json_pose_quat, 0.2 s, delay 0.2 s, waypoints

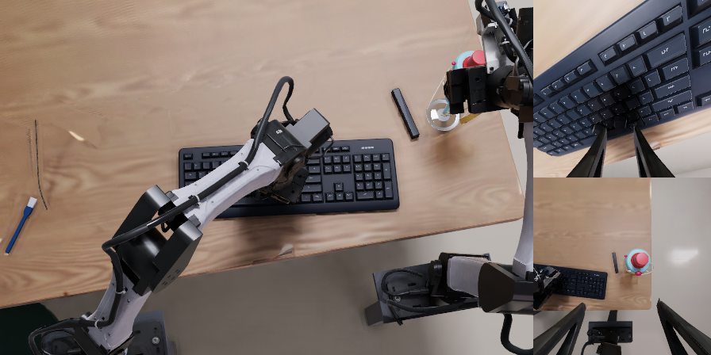R 275 -358 311, 47 -1 -88, 0 -100 1, 92. L 241 -38 44, 4 1 -100, -57 -82 -3, 31. Camera -75 27 1185, 28 -4 -96, -17 -99 0
{"right": {"position": [0.275, -0.358, 0.311], "rotation": [0.007, 0.970, 0.002, 0.243], "gripper": 0.092}, "left": {"position": [0.241, -0.038, 0.044], "rotation": [0.012, -0.955, 0.297, -0.016], "gripper": 0.031}}

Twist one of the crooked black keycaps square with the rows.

{"left": {"position": [0.244, -0.038, 0.036], "rotation": [0.017, -0.955, 0.294, -0.019], "gripper": 0.032}}
